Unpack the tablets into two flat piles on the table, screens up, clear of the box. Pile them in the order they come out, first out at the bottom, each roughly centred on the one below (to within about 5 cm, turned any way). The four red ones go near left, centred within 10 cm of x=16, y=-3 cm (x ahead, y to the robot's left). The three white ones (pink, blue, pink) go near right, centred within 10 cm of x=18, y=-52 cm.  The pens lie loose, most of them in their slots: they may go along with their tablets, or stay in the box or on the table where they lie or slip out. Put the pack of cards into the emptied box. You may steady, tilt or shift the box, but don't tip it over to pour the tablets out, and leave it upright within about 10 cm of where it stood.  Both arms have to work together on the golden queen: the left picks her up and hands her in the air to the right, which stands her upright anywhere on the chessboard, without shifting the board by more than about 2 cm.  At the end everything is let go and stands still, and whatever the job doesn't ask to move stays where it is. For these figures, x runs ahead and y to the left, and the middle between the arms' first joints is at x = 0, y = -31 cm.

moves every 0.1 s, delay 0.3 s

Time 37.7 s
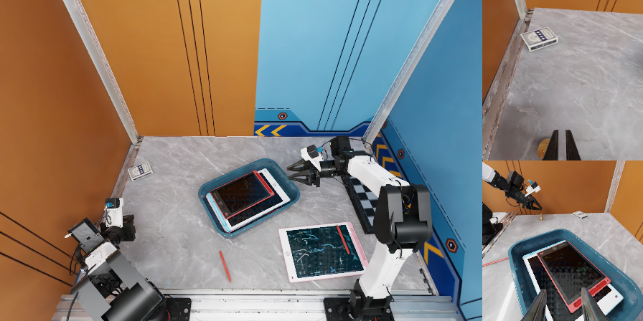C550 R541669380403524504504501600036 L403698353506553584600493498008

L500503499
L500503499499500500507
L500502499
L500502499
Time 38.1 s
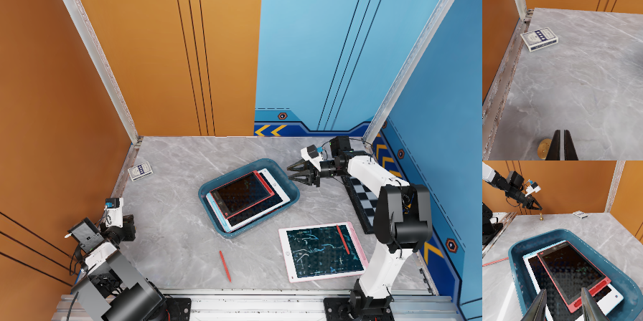C550 R541669380403524504504501600036 L403698353506553584600493498005

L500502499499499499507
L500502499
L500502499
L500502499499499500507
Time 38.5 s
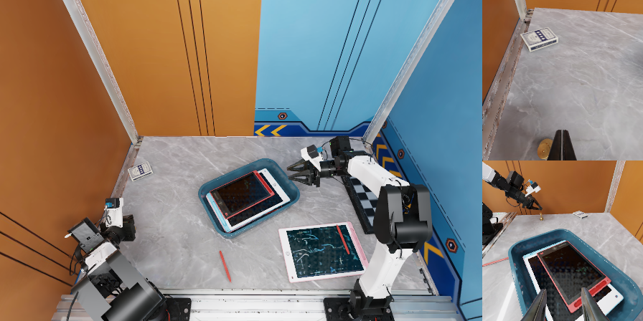C550 R541669380403524504504501600036 L403698353506553584600493498002

L500502499
L500502499
hold
hold
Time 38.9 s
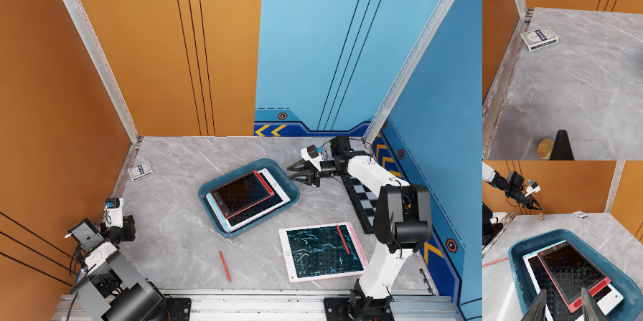C550 R541669380403524504504501600036 L403698353505554584600493498000

hold
L498504491502502501519
L494507483503503502519
L493510477505504503530
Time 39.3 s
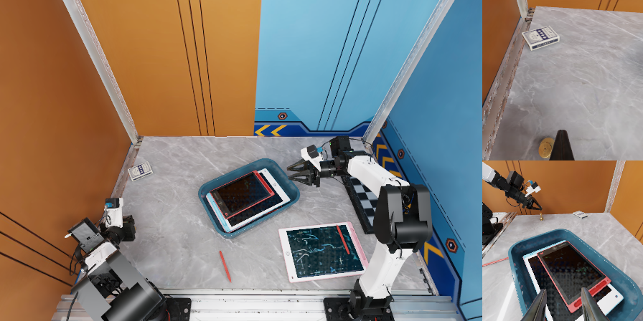C550 R541669380403524504504501600036 L403698353505554584600493499000

L496510478505506503519
L501507483506508503511
L505502491505508503500
L506501492505508502520
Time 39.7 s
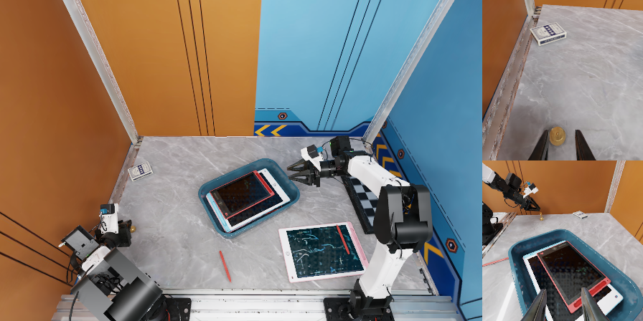C550 R541669380403524504504501600036 L399700348502553585600494501031

L506502492505507502519
L504503491505506501510
L504503492505506501500
L505502492505506501500
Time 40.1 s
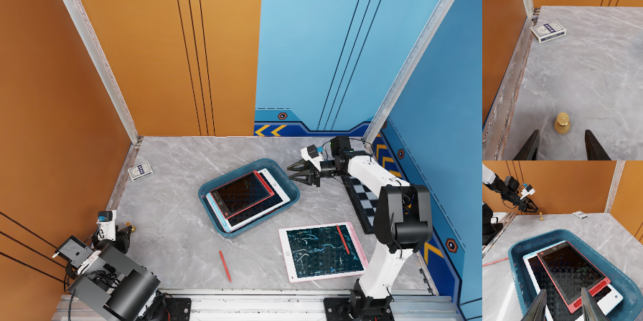C550 R541669380403524504504501600036 L397702344503551586600498497055

L504502492505505501500
L505500494504505501500
L506499496504504500500
L507498498503504499500
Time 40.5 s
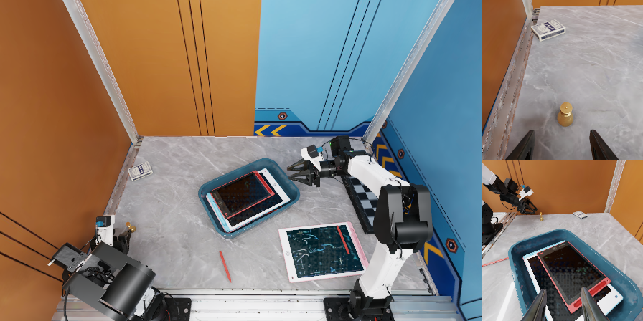C550 R541669380403524504504501600036 L396703342504549587600499496055

L506498499503503499500
L505498499503503499500
L504497500503502499500
L504498500503502499500
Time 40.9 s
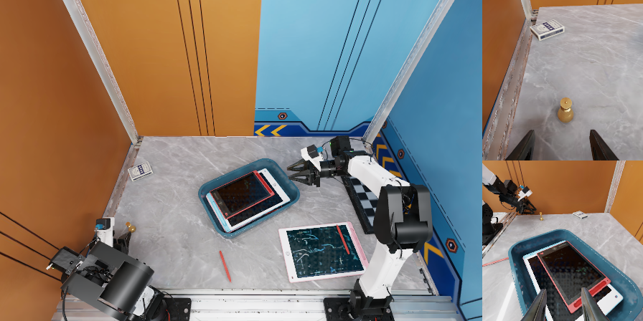C550 R541669380403524504504501600036 L397704341505549587600500494055

L503498500
L502500500
hold
hold
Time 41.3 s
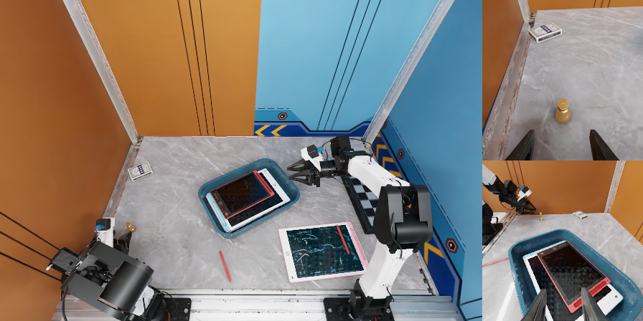C550 R541669380403524504504501600036 L397703341507546588600500492055

hold
hold
hold
L500514506
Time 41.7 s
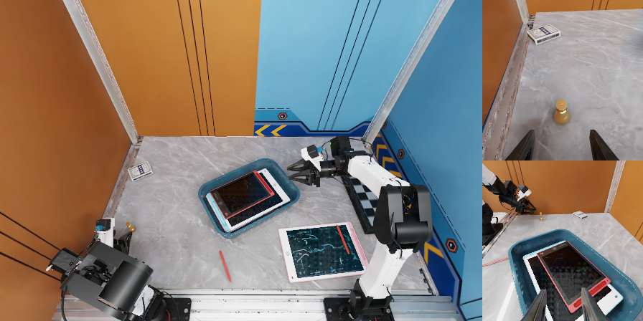C550 R541669380403524504504501600036 L398703341508546589600499492055

L500525511
L499527512
L495520515500499503500
L488512517501497506500
L488511517501497506500
L489510515500497505500
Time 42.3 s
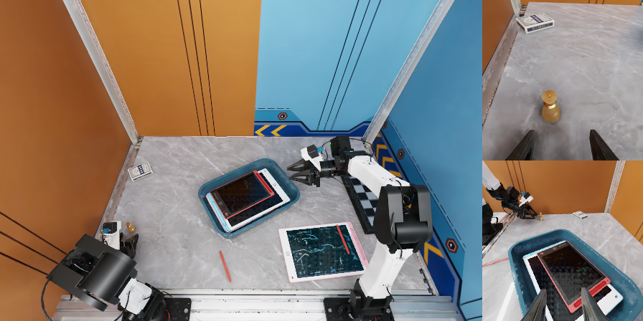C550 R541669380403524504504501600036 L401712342512546588599494490055

L489508513500497505500
L490506511500497505500
L491504508499496504500
L493506507498496502500
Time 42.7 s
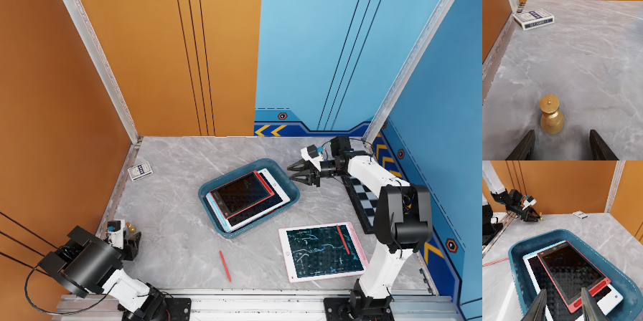C550 R541669380403524504504501600036 L400716346511545588599496489056

L495508507498496501500
L495510507498497500500
L496510505497496500500
L497510504496496499500
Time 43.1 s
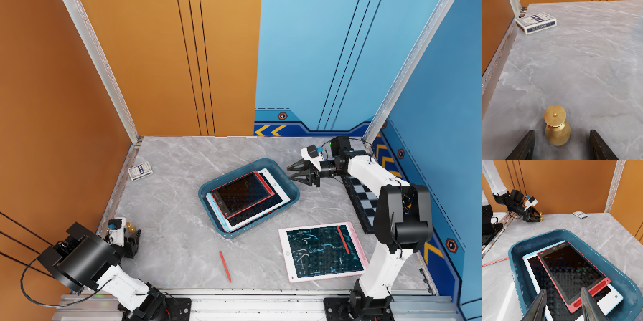C550 R541669380403524504504501600036 L399716349510544589599500489056

L497510502495496499495
L497510500494496499495
L497510499494496499494
L497510499494496498494
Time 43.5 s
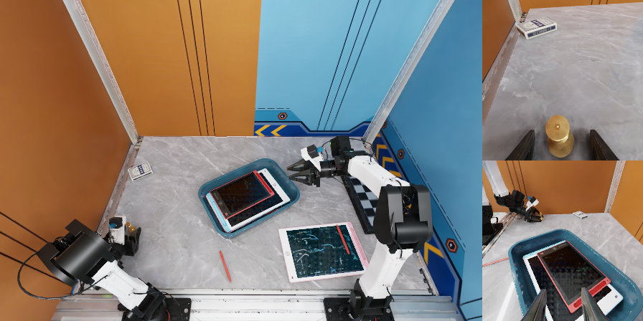C550 R541669380403524504504501600036 L399716351510541591599501489055

L497510499494496498494
L497510498494496498494
L497509498495496499494
L498509497495496498494
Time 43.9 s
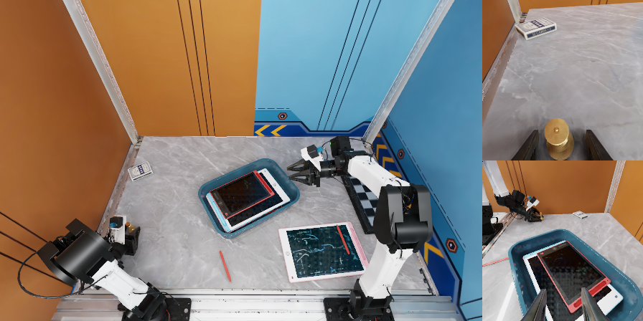C550 R541669380403524504504501600036 L399716351510541590599502489046

L498509497496497498494
L499508496496497498494
L499509496496497498494
L500509496496498498494
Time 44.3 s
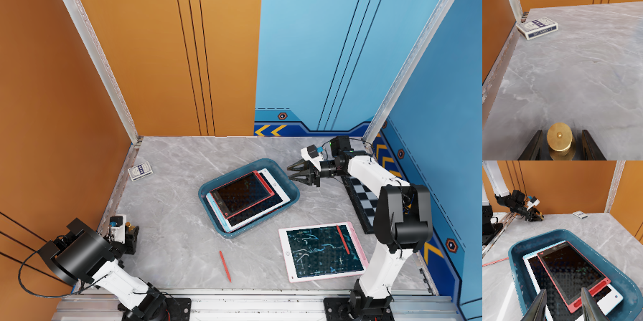C550 R541669380403524504504501600036 L398716352509542590599502490038

L501508496496498498494
L501508496496498498494
L502508495496499497494
L503508495496499497494
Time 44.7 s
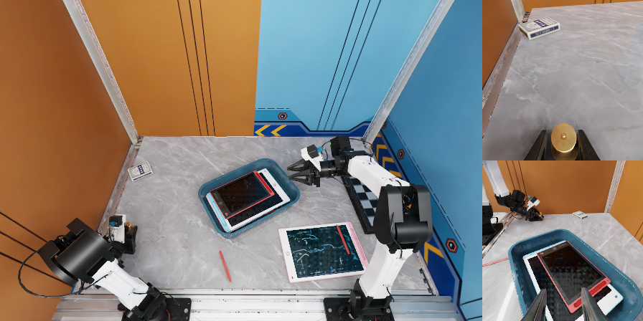C550 R541669380403524504504501600036 L398716352508542590600502490031

L503509495496499497494
L504509495496499497494
L504509495496499497495
L504509495496499497507
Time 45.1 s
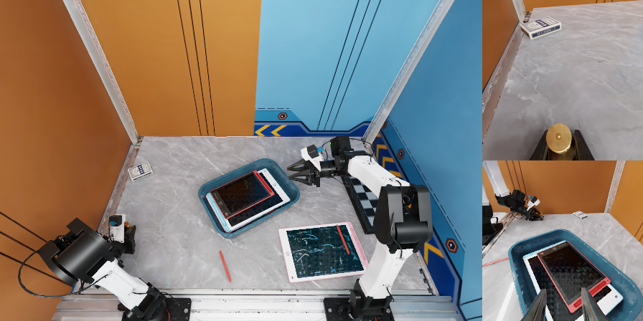C550 R541669380403524504504501600036 L397716352507542590600503491025

L504509495496499497500
L504509495496499497500
L504509495496499497500
L504509495496499497500
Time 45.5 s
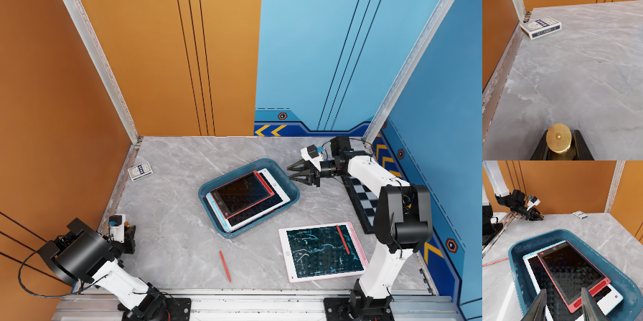C550 R541669380403524504504501600036 L397716352507542590600503491025

L504509495496499497500
L504509495496499497500
L504509495496499497500
L504509495496499497500
L504508495496499497500
L504509495496499497500
L504509495496499497500
L504509495496499497500
L504508495496499497500
R498500500 L504493495496499497500
R496500500 L504479495496499497500
R495501500 L504465495497499497500
R494500499 L505453499
R492499499 L505445504504504500500
R490498499 L506442506505506500500
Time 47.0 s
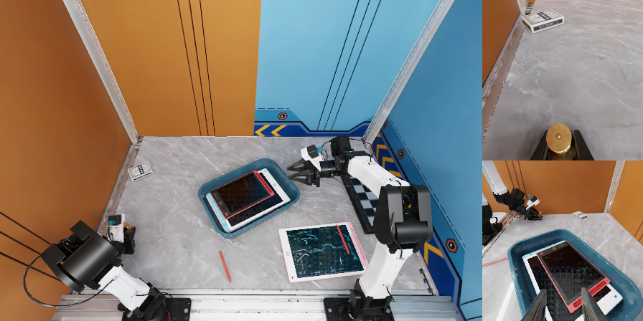C550 R541670380403524504505501600036 L398714350504549587600499495025

R490498499 L516445508506509499500
R491499499 L525447510506512499500
R491500500 L532450511506514500500
R491500500 L538457513507517500500
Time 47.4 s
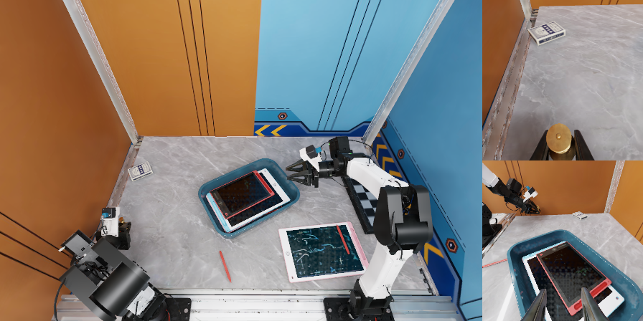C550 R539670380403523504505501600036 L398701350504551586600499495025

R491500500 L541462515508519501500
R491500500 L544468515509520501500
R491500501 L545470517510520502500
R491501501 L545469518512520503500
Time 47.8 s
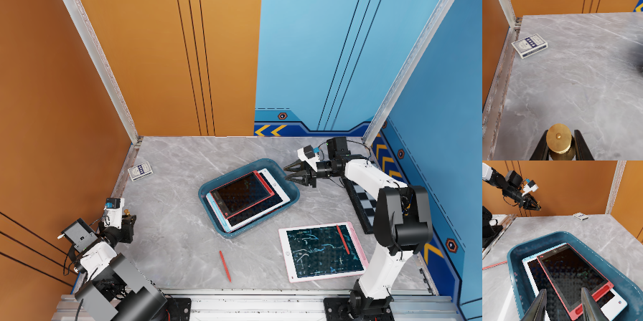C550 R538670379403523504504502600036 L409693352517553583598495483025

R492501501 L544470520513520503500
R492502501 L543472520513519502500
R492501502 L543473520513519501500
R491502502 L542472521514519501500
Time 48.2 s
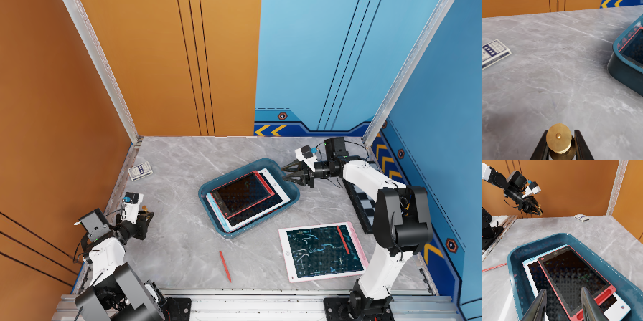C550 R536669379402522503504502600036 L424693355533554578593493465025

R491502502 L542473522514519500500
R491502502 L542472523514518500500
R491501502502501498500 L542470524515518500500
R492501502502501498500 L542466526516518499500
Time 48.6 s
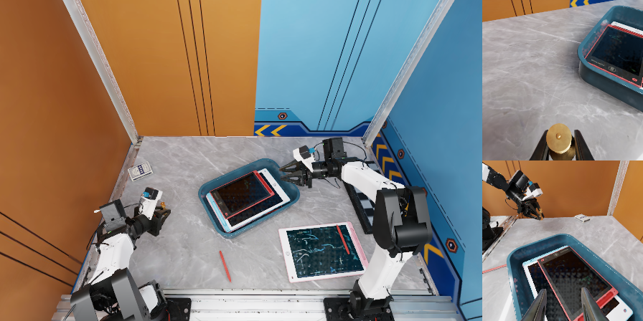C550 R534670379402522503503502600036 L437693357546554571586492450025

R492501502502501498500 L542465527516518499500
R492501502502502498500 L544465527516519498500
R491501502502502498500 L545466526516519497500
R491501502502502498500 L546466525516519496500
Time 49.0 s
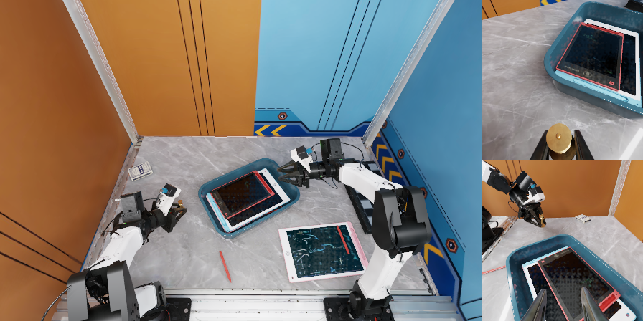C550 R532670379402522502503502600036 L451694360558554561576490436025

R491500503502502498500 L546466524516519495500
R491500503502502498500 L547466524516519495500
R491500503502502498500 L548466524515520494500
R491500503502501498500 L549466523515520494500
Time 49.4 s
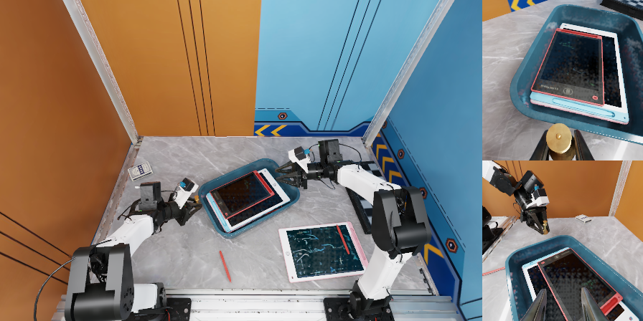C550 R530670378402522502503502600036 L465694365568554550564491424025

R492500503502502498500 L550466522514521493500
R492501503502502498500 L551466520514521492500
R491501504502502498500 L552466518514522491500
R491501503502502498500 L553467515513523491500
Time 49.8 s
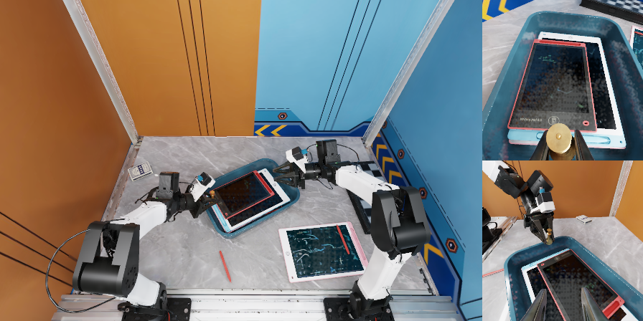C550 R528670378402522502503502600036 L480693370575554538550491414025

R491501504502502498500 L553468513512524490500
R492502504502502498500 L550468511511524490500
R493501504502502498500 L538470507510519490500
R494502503502502498500 L533470504510518490500
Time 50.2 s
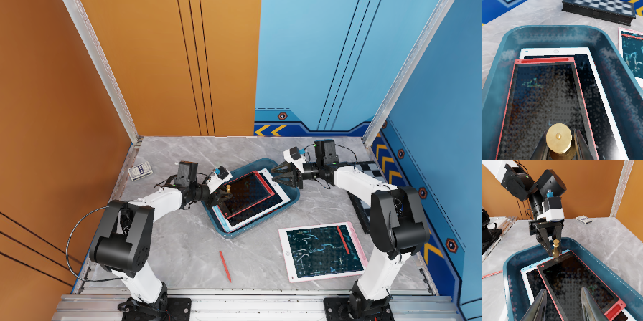C550 R527670378402522502503502600036 L494693376581553526535493407025

R494503503502502498500 L529471502509516490500
R494503503501502498500 L530470504509516490500
R494502503 L528471503509515489500
R495502503 L524471502509514489500
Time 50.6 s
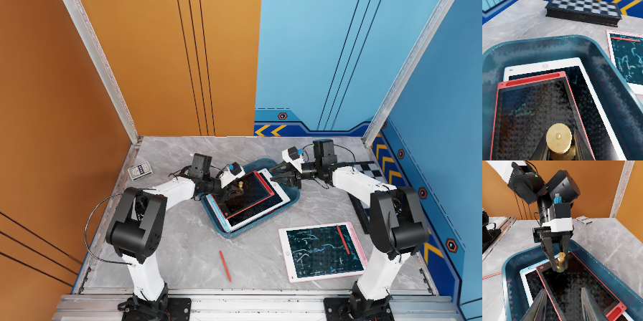C550 R526670378402522502503501600036 L502692378583552518525493403025

R495502504502502498500 L521472501508513489500
R495502504502502498500 L520471502508513489500
R495502503502502498500 L520470502508512489500
R496502503 L520470502508512489500
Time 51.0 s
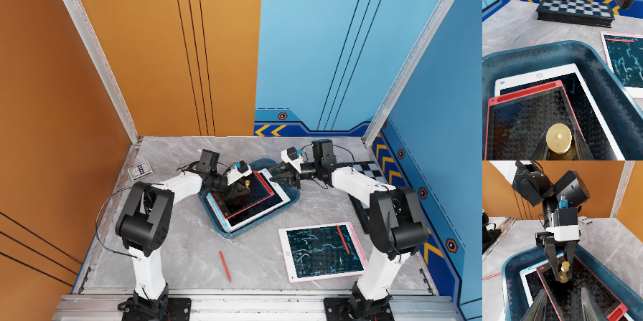C550 R525670378402522502503502600036 L508692380584552512518493402025

R497502503 L519471501508512489500
R498502502 L516472500508511489500
R498502502 L513472499508509489500
R498502501 L511472499508508489500
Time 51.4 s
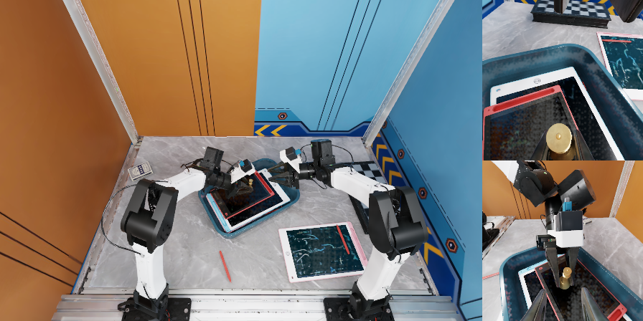C550 R524670379403523503503501600036 L511692381585552508513493401025

R499500501 L511471500508508488500
R499500501 L511471500508508488500
L511471500508508488500
L510473500508508489500
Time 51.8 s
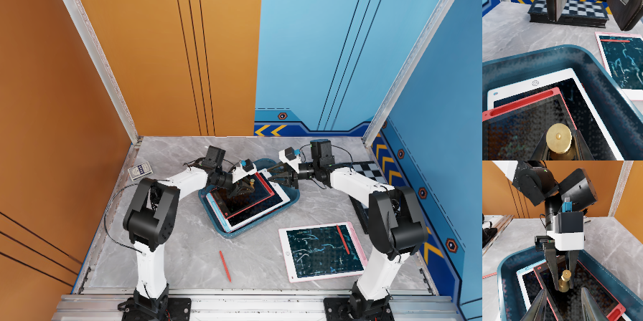C550 R524671379403524504504500600036 L512692381585552507512493401025

L508477500507506491500
L505482499505505493500
L503489498502503496500
L501493498
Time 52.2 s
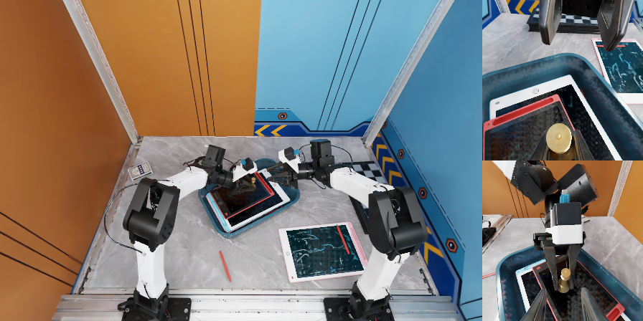C550 R523671379403524505505500600036 L514688381588547505507497400025

L500495499
L499497500
L499498500
L499498500
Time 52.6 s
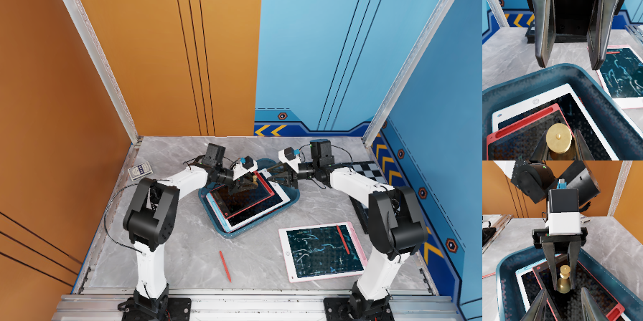C550 R523671379403524505505500600036 L515686381590543504504499400025

hold
hold
hold
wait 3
L499502501
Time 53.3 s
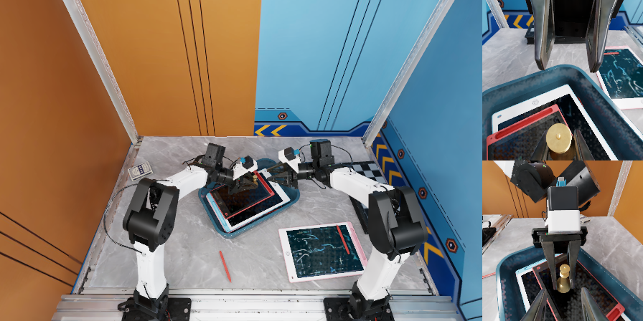C550 R523671379403524505505500600036 L515685380590543503504499400025

hold
R492503500
R485505501
R481507502
R487509503
R491513505
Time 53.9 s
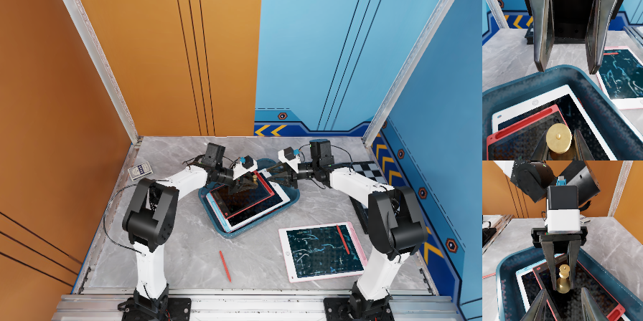C550 R522671379403523504504499600036 L515685380590543503504499400025

R493516507497502499500
R491518506497502499500
R491519506497502499500
R491518505497502499500
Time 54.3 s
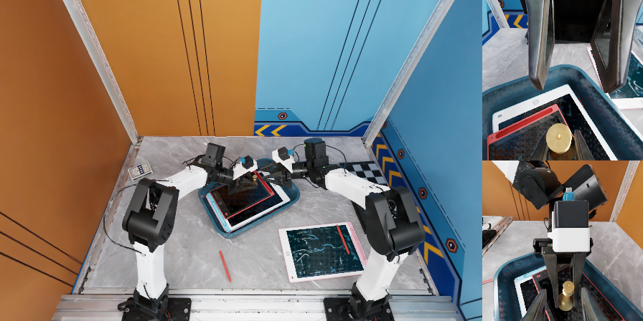C550 R518669378403522503503497600036 L515685380590543504504499400025

R492517506497502498500
R492517506497502498500
R495516506497502498500
R497514506498502499500
